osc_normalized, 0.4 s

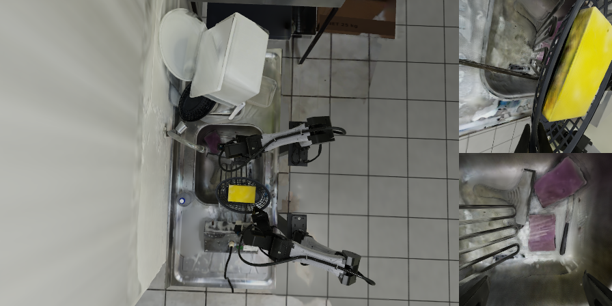R 310 -168 208, 25 0 -97, -5 -100 -1, 88. L 225 88 286, 24 -59 -77, 25 -73 64, 5. Camera 345 -62 1480, 0 -8 -100, -100 -4 0

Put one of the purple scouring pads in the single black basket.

[-0.010, -0.040, -0.342, -0.016, 0.025, 0.005, -0.93, 0.000, 0.000, 0.000, 0.000, 0.000, 0.000, 1.00]
